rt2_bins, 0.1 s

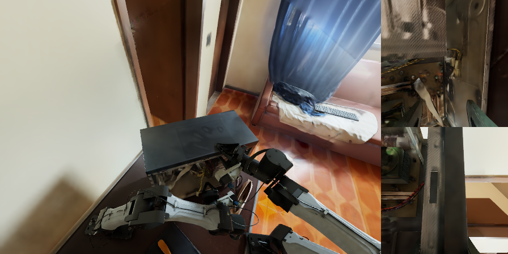R 231 -74 348, 48 88 -1, 0 1 100, 38. L 177 -64 104, 90 13 -42, -40 -15 -90, 54. Camera -103 10 804, 69 5 -72, 10 -99 3

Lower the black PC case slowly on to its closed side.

0 133 130 132 127 131 128 255 128 128 128 128 128 128 104
